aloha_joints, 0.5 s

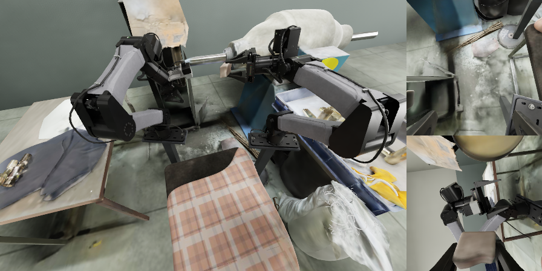R joints 22 34 33 -15 -64 80, 118 -34 290, 6 99 -12, -10 -11 -99, 45. L joints -4 36 47 -79 28 71, 114 167 184, 29 -49 -82, -95 -22 -21, 91. Camera -415 -9 559, 62 11 -78, 11 -99 -5
[-0.072, 0.629, 0.825, -1.376, 0.497, 1.241, 0.98, 0.380, 0.588, 0.567, -0.256, -1.111, 1.403, 0.48]

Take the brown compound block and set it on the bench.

[-0.365, 0.626, 0.705, -0.955, 0.800, 0.659, 0.99, 0.433, 0.601, 0.530, -0.022, -1.165, 1.492, 0.00]
